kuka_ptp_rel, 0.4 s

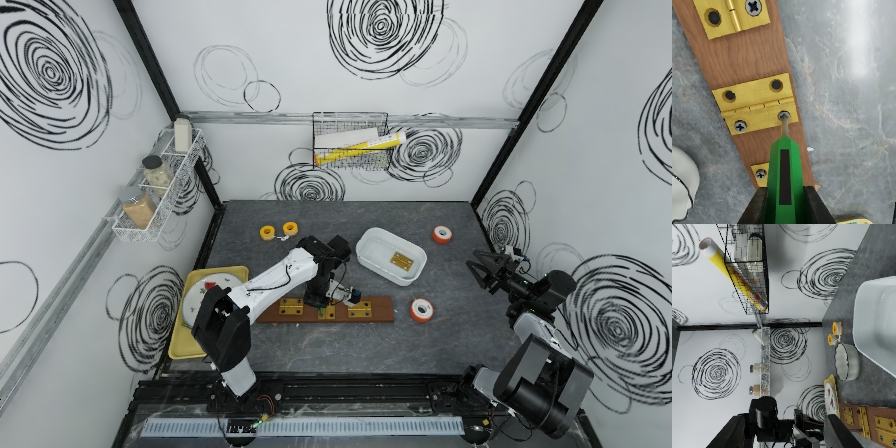R joints -40 70 29 43 -83 92, 298 -327 251, 71 71 0, -1 1 -100, 49. L joints -42 97 83 -77 0 60, 223 105 135, -1 1 -100, -98 20 1, 21. Camera -122 74 900, 64 -2 -77, 0 -100 2

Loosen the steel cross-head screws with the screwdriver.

R: GRIP(49.2)
L: PTP_REL {A1 -0.19, A2 -0.56, A3 -0.64, A4 0.07, A5 0.42, A6 -45.07}
L: GRIP(0.0)
